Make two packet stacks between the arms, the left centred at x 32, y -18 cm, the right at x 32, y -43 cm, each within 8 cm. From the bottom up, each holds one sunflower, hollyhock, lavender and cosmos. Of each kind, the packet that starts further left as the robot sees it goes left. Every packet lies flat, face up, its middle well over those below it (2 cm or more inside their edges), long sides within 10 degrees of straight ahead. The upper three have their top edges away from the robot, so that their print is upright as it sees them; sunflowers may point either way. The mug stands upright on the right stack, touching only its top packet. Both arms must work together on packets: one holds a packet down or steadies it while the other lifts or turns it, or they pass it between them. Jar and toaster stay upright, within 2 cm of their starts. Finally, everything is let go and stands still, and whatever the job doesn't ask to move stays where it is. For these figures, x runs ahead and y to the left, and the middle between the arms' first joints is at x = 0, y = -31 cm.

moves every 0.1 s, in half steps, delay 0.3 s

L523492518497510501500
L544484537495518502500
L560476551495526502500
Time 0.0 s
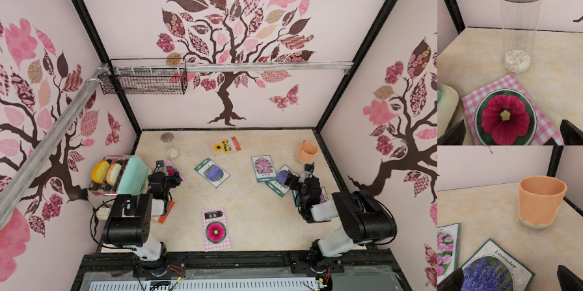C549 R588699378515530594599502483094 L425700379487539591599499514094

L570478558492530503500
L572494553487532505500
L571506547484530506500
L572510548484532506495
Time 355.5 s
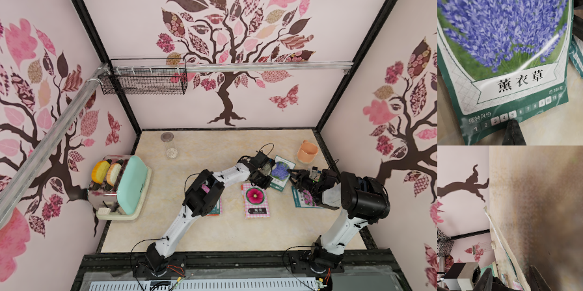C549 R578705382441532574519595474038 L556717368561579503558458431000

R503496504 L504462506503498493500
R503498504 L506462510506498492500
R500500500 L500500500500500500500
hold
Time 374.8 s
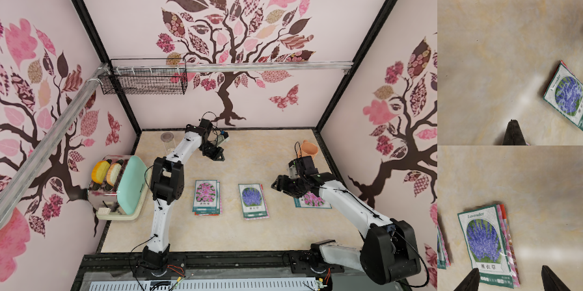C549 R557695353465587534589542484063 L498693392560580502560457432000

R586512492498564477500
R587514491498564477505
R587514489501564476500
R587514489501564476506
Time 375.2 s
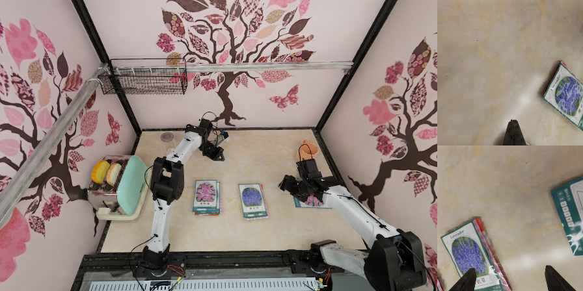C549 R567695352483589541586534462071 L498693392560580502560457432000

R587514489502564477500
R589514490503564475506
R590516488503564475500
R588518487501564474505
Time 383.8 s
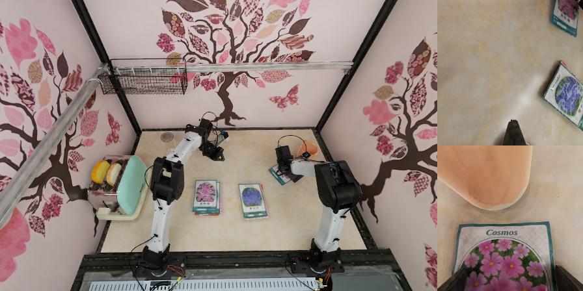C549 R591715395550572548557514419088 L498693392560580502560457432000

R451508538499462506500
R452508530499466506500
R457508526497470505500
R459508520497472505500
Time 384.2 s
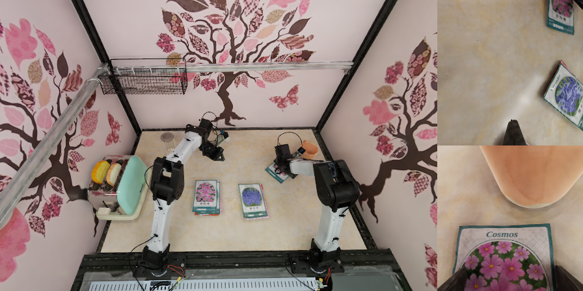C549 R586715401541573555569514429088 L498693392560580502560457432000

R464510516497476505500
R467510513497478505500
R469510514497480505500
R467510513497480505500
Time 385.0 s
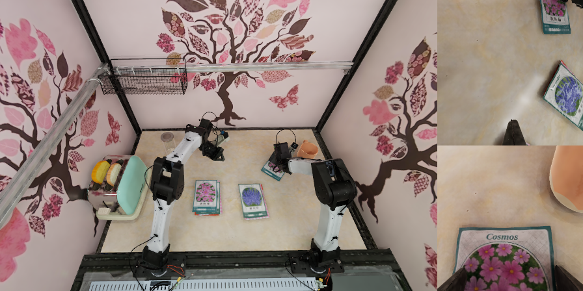C549 R578715407529573562582515444088 L498693392560580502560457432000

R487510500498494504500
R487510498498496504500
R487510498498496504500
R490510497498496504500
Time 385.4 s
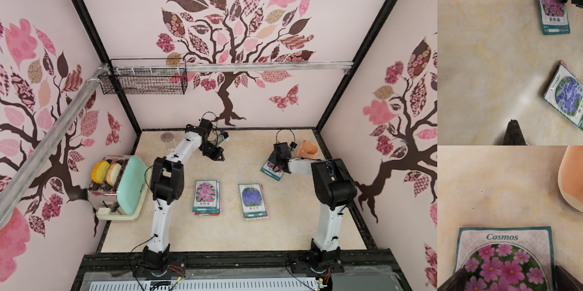C549 R577715407527573563583515447088 L498693392560580502560457432000

R490510497498496504500
R490510497498496504500
R490510497
R490510497
R493510497
R494510495
R495510493
R496510494
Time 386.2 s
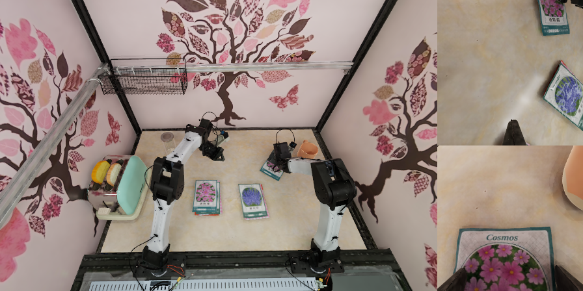C549 R577715408526573563584516448088 L498693392560580502560457432000

R496512494
R475510506495490502500
R456510519495480502500
R436508522495468502500
R426510515495460502500
R422510505494456499500
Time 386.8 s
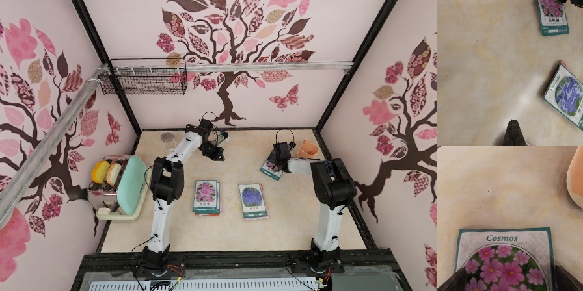C549 R575715409524573564585517450088 L498693392560580502560457432000

R419510503496454500500
R413510496495454502500
R413510492495456502500
R414508485495458502500
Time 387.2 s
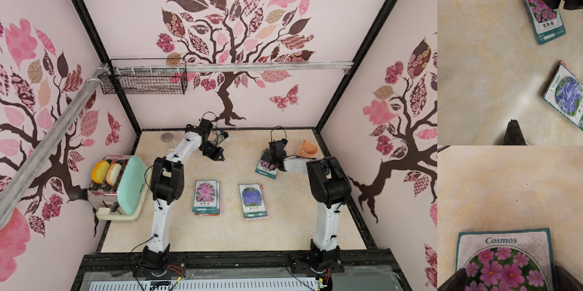C549 R565715412513573567592516464088 L498693392560580502560457432000

R416510482495460502500
R441510485496470500500
R468496487494480499500
R493484492494490499500
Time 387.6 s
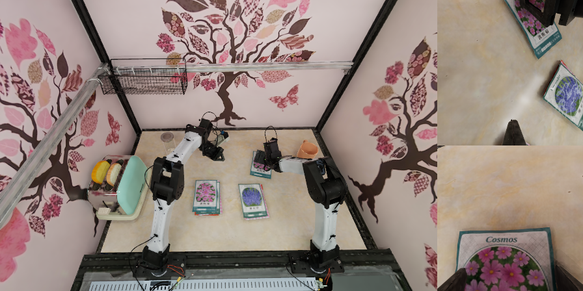C549 R552715412499573568597517484088 L498693392560580502560457432000

R510458494494494499500
R521434497
R523434498
R521436501
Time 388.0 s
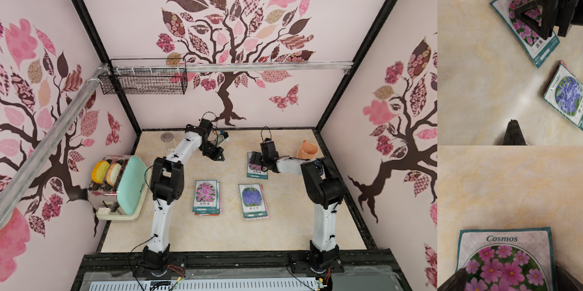C549 R546715410491574567598517494088 L498693392560580502560457432000

R522438509510504498500
R521442512512506499500
R521440517512506499500
R521440517512506499500
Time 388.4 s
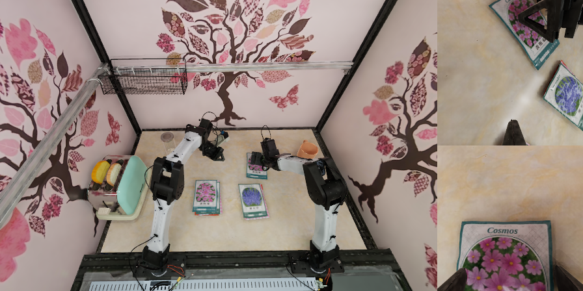C549 R545714408488578561598518496088 L498693392560580502560457432000

R521440517512506499500
R520438518513506500500
R519438520514506498500
R519436520516506499500
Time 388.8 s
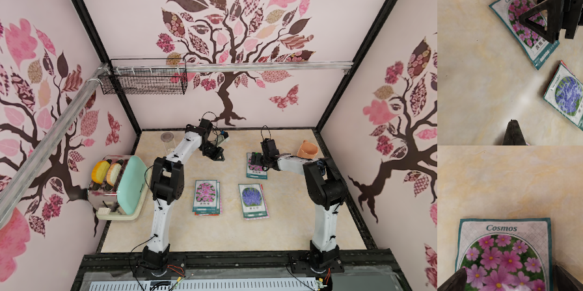C549 R546714407488579560598517496088 L498693392560580502560457432000

R519436520516506499500
R519436520516506499500
R519436520516506499500
R500500500500500500500
R500500500
R501510498
R501510498
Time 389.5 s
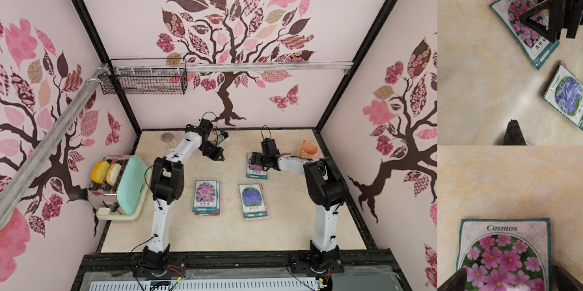C549 R546713407488578561598518496088 L498693392560580502560457432000

R504508495494500499500 L528496511504492497500
R507506495488500501500 L554490522506484496500
R508504493487500500500 L565488527506480496500
R512500493479498501494 L579500534509476495500
R518504486473498500494 L581512543511470496500
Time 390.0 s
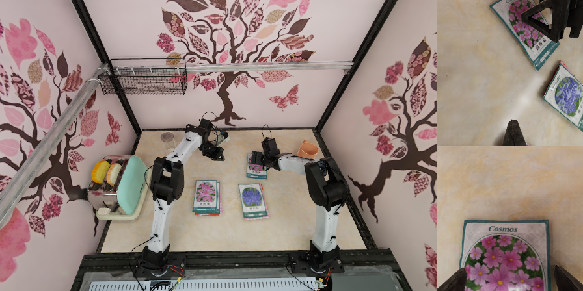C549 R546713407488578561598518496088 L499693392560580503561457433000

R519510483471498500494 L571520550512470497500
R518522476467498500491 L568536553512466497500
R518534467461496499493 L566546552511466496500
R516538468461496499500 L559548548511466496500
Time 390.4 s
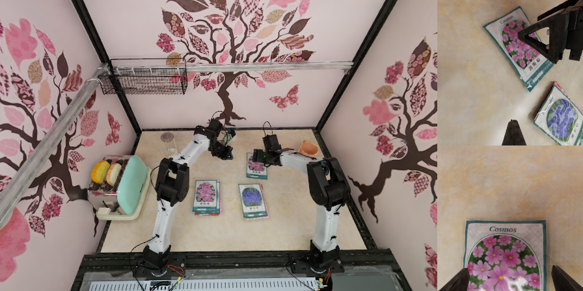C549 R547709408486582556598519496083 L510692394562578510565457437000

R514540467461496499494 L555552547513468495500
R512540466461496499494 L548550543513468495500
R509538467462496500500 L544544543513470495500
R511536468467496500500 L538536541513474495500
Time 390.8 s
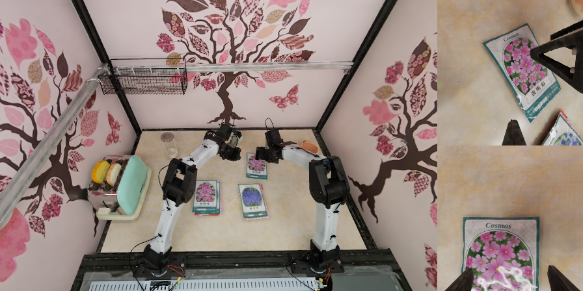C549 R549708407485587546598520494074 L520699398561577520572458445000

R511536468470498499500 L526532534513480495500
R510536469470498499500 L514528527511486496500
R509536473471498500500 L507524521510490498500
R508534475476498499500 L507518519509492500500
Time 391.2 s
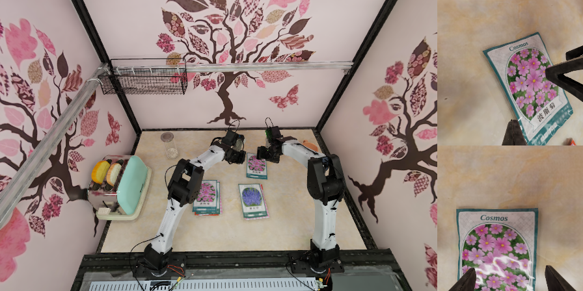C549 R549709405483592535598520493070 L526707401559576528577458452000

R509534476479498499495 L504520515507494499500
R509534478481498498495 L505522513506494501500
R506532483481498498500 L504526511506494501500
R507534486483500498500 L505524509506496501500
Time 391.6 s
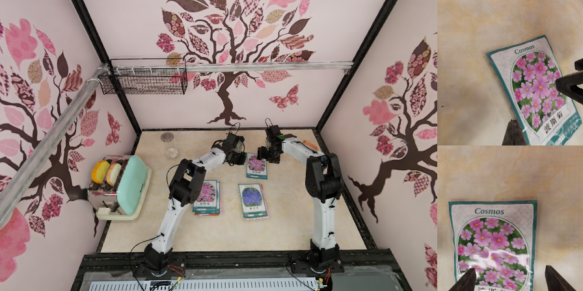C549 R550711403483594528598520492069 L527710403559575531578458453000

R507534486486500498500 L504520511506496501500
R508532484487500498500 L506512512506496501500
R507530486489500499500 L506508512506496501500
R507530486489500499500 L504506511506494501500
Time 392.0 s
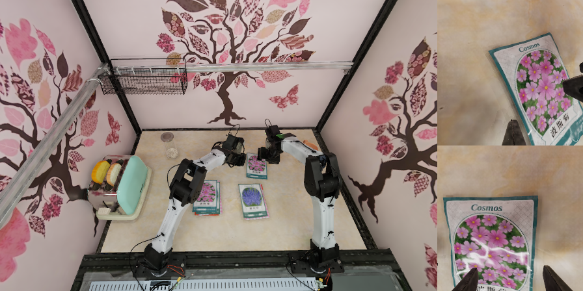C549 R550712403482595524598520492065 L527713403559575531578458454000

R509530486489500499500 L504504511506496501500
R509530486490500497500 L504504511506496501500
R509530486490500497500 L505506509506496501500
R507530486490500497500 L505506509504496500500
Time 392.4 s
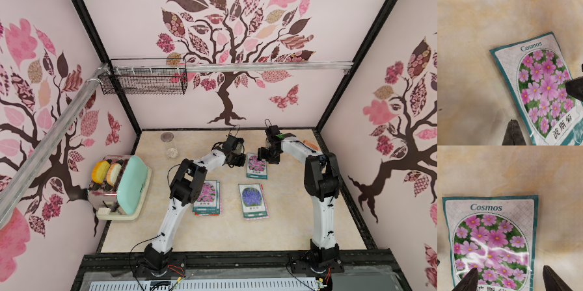C549 R549712403482595524598520492065 L527714403559574532578458454000

R507530486490500497500 L505506509504496500500
R507530486490500497500 L503506508504496500500
R507530486490500497500 L505506509506496501500
R507530486488500497500 L505506509506496501500
R507528486490500497500 L505506509504496500500
R507524486490500497500 L503506508504496500500
R507514490494500499500 L503506508504496502500
R507512490494500499500 L504506506504496502500
R505512489494500499500 L504506506504496500500
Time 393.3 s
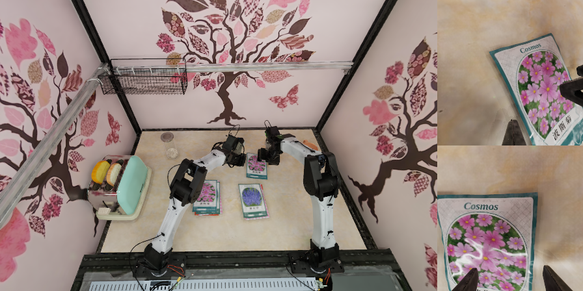C549 R550714402483596522598520492065 L527713403559574532578458453000

R505512489494500499500 L504506506504496500500
R503512488494500499500 L504506506504496502500
R503512490494500499500 L505506507504496500500
R503512488494500499500 L505504509504496500500
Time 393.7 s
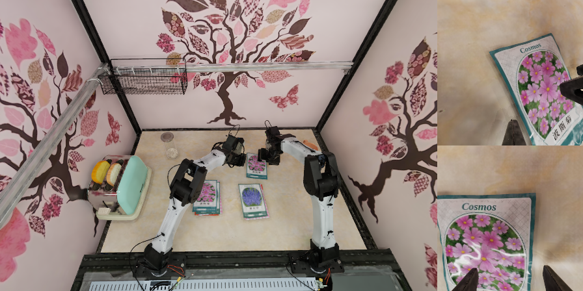C549 R550714402483596522598520492065 L527714403559574532578458453000

R503512488494500499500 L505504509506496501500
R503512488494500499500 L505504509506496501500
R503512488494500499500 L505504509506496501500
R503514490494500508500 L503508508504496500500
R503516493496500518500 L503514508504496500500
R504516495498500528495 L504520506
R504510502504500533495 L504524506
R496508505506498529495 L502526505
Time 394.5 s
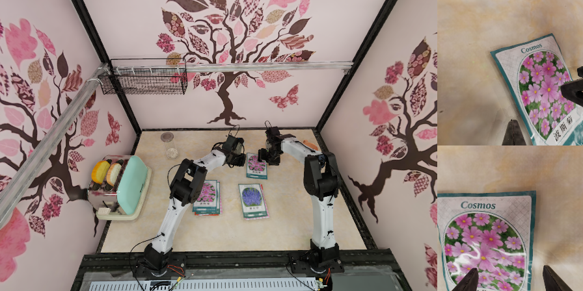C549 R550715401481596521597521491065 L527714404559574533578458454000

R491512505505498522500 L502524505
R482514505503496512500 L504520506
R472516507504496506500 L502522505
R468516507 L501522503
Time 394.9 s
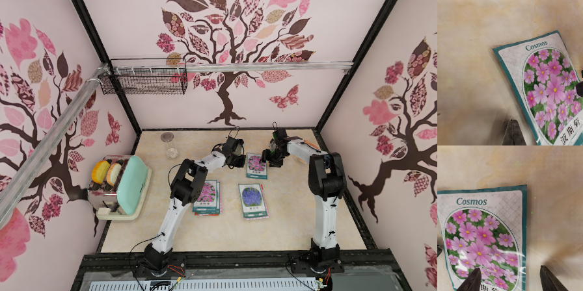C549 R552715400468592521593535489059 L527716404559574533578458454000

R462518504 L500522500
R457516502500498504500 L498524499
R457516502 L498524499
R462510502497500510500 L499524497
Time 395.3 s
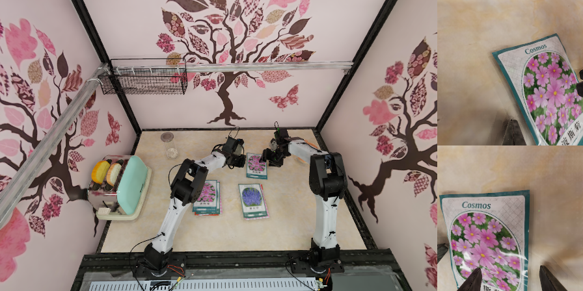C549 R551715402465591522592538490059 L527716404560572534578458453000

R464506501498500513500 L499524497498496504500
R470492499499500524500 L496522498497496505500
R474480499500500531500 L497524496497496505500
R479482499500500529500 L497524496
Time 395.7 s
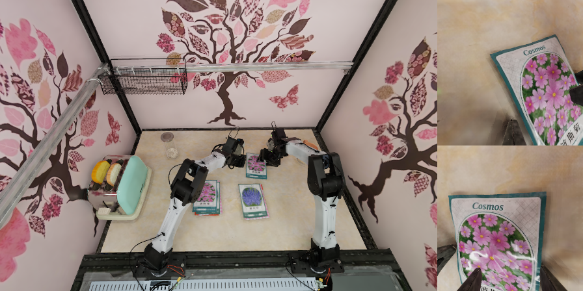C549 R548714402463590523591540491059 L527716405560572534577458453000

R478474496502498537494 L499522497
R479466497503498539494 L499524497
R479464499505498540500 L499522497
R475458497506498543495 L499522497
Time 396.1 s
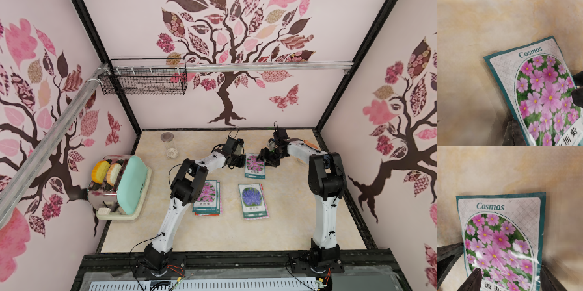C549 R547714402454586523587549490057 L527716405560572534578458453000

R472452498509498546495 L499520497
R472450498508496544500 L499520497
R469448500511496547500 L499520497
R468446502512494550500 L499520497
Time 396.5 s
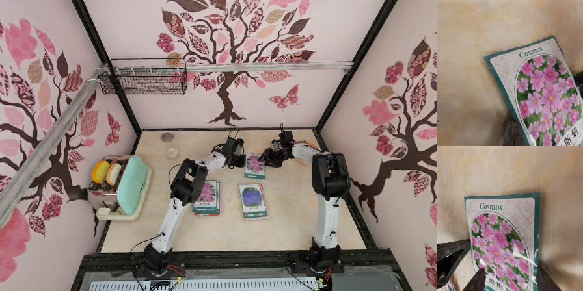C549 R548713402442578524578562488050 L527716405560572534578458453000

R469448505513496551494 L499516497
R470448508514496549494 L500514496
R475454510515496543494 L497512496
R486458515514498536500 L497510496
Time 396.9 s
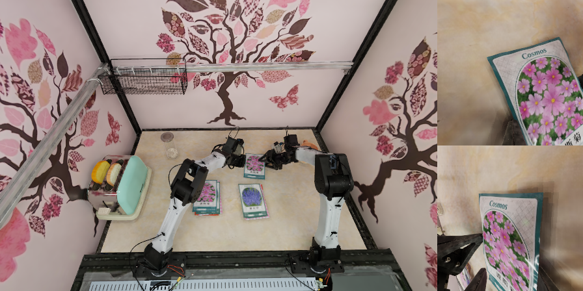C549 R546712401429565525565575487047 L527716405560572534578458453000

R490464515512498526500 L498510495
R490472511510498516500 L498510495
R490482506508498511500 L498510495
R492488503505498509500 L498510495
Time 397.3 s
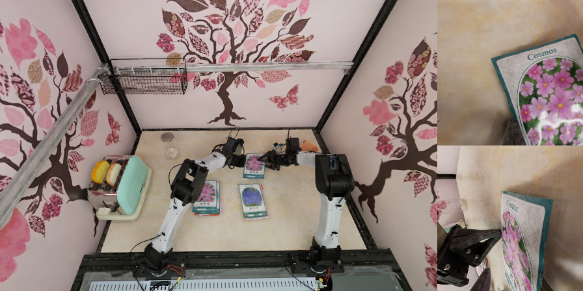C549 R544708401418551527550586490041 L527716405560572535578458453000

R494488504504498506500 L498510495
R494488504504498506500 L497510496
R494488504504498506500 L498510495
R494488504504498506500 L498510495
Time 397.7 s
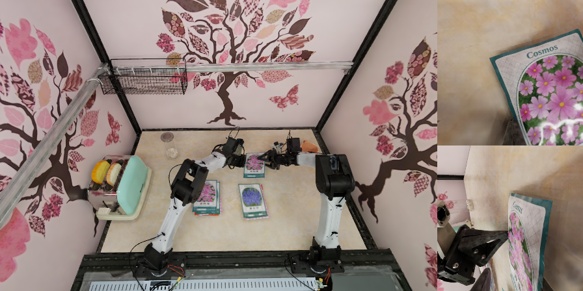C549 R543707402416547528547588492041 L527716405559572535578458454000

R495488502504498506500 L498510495
R495490502505498504500 L498510495
R495490502503498504500 L498510495
R495490502 L498510495
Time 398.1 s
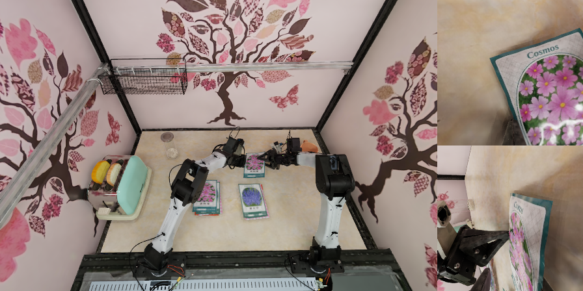C549 R543707402416547528547588492041 L527716405559573535579459454000

R495490502 L498510495
R496490503 L497510496
R496490503 L497510496
R495490502 L497508496
R496490503 L497510496
R496490503 L498510495
R499496502504498511494 L498504495
R504502502504498515494 L498500495
R508508502503498517488 L497494496
R511514501502498514488 L497488496
R508512502504498511488 L499482497
R504510500505498509488 L499476497
R500506500504498506488 L500470500
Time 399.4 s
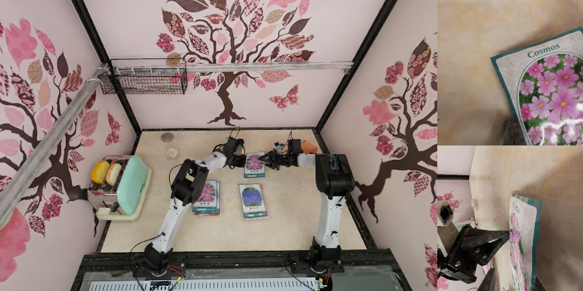C549 R544708402414543528542590493028 L527716404558574535579459454000

R500504500504498506491 L501464503
R499498502503498504493 L498454504
R499494502503500504495 L495444506506502496500
R502482501503500508500 L484434506507502495500
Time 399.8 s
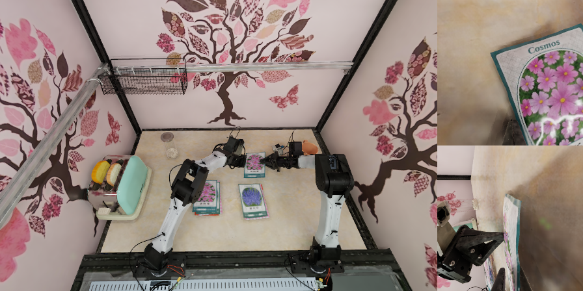C549 R546710402413540528540591493011 L527716404557575533580459455000

R504472502504500511500 L474422503507500495500
R504460502503500512500 L465416494510502494500
R503452504505498513500 L459410493511502492500
R501448503506498512504 L460406501515502492500
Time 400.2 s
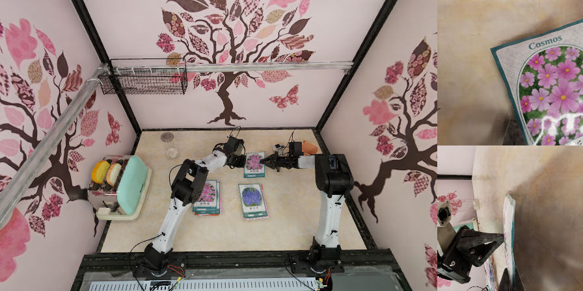C549 R546710402412539528539592493003 L526717403556577531580460456000

R499448502508498511500 L475404510517504488500
R498448504508498511500 L484410510518504486500
R497446505511498510500 L488416507518506486500
R497446505511498510500 L488418506518506486500
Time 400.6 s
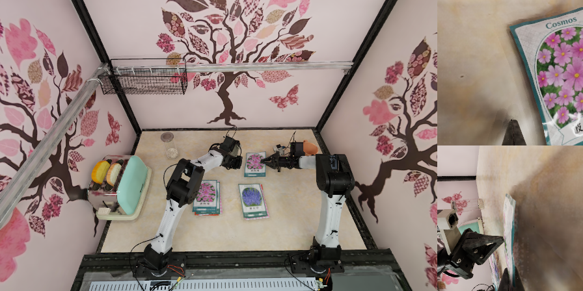C549 R546709401411536528535593491003 L520715399553580529582460459000

R497446505512500508500 L489414510519506487500
R498446504512500508500 L489410514520504485500
R498446504512500508500 L490410515520504485500
R499448506513498506500 L494412517520504485500
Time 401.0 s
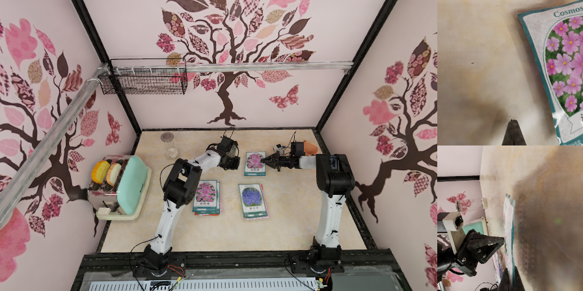C549 R546707401410534527532594490003 L516715397552580528582460459000

R499452506513498506500 L500416518521506484500
R500454504512498503500 L504418520520506485500
R499456506512498503500 L507420519520506485500
R499456506512498503500 L505418522522504486500
